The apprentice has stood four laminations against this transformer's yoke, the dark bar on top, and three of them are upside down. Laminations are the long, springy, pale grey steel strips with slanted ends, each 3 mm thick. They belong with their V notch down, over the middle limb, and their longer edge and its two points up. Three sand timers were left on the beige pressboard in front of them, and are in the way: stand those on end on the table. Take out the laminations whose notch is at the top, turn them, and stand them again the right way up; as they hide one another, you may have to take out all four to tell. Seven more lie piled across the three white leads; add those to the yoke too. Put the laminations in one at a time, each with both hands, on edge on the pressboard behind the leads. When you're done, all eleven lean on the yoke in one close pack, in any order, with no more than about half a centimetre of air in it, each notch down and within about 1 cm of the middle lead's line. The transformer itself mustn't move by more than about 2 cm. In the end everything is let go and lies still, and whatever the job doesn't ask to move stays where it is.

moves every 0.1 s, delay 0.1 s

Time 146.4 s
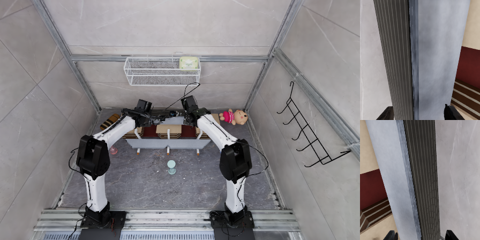C549 R514675410499570572508428569048 L447681414500573568497568427047

R498517517503495493500 L501498500
R499519513501497495500 L500497500
R500523509498498495500 L500497500
R502524506497499496500 L501497500
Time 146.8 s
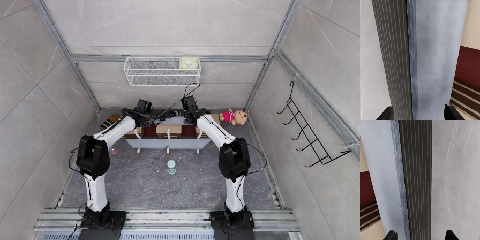C549 R513676413497566575501425566048 L447681414500574568497567426047

R502525505496500496500 L501497501
R502526504496500496500 L501497501
R502527503496500496500 L501497501
R502527503496500496500 L501497501
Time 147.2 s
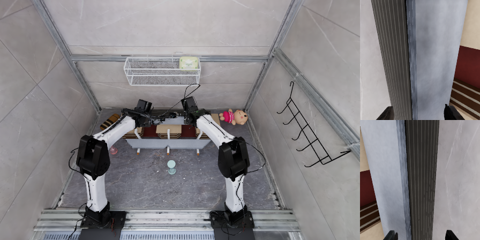C549 R513678414498567574498426567048 L447681414500574567497567426047

R502524503496500497500 L501497501
R502520504497501498500
R502518503497501498500
R501518503497501498500
